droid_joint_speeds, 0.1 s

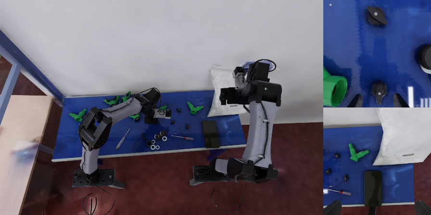R joints -13 78 100 -85 -5 -11, 277 -357 305, 46 0 -89, -2 -100 -1, 92. L joints -43 119 88 -46 14 50, 299 -16 33, -1 -31 -95, -100 8 -2, 40. Camera -100 -39 951, 46 -1 -89, -3 -100 0

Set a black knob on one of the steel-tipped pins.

[0.00, 0.00, 0.00, 0.00, 0.00, 0.00, 0.00, 0.00, 0.01, -0.03, 0.03, 0.00, -0.04, 0.57]
